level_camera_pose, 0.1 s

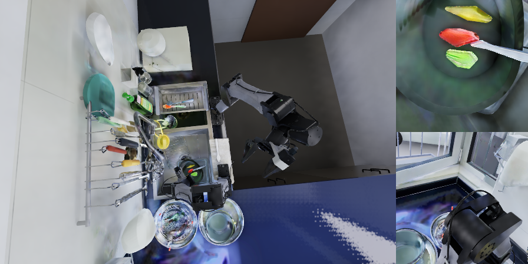R 194 548 -32, -59 19 -79, -81 -22 55, 92. L -63 1093 -146, 18 98 13, 80 -22 56, 48. Camera 1065, 0 99 16, 100 0 0
R548637242441519421419478555092 L484773213518598513580478556048

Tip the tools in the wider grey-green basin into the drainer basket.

L477774213512599506581487557049
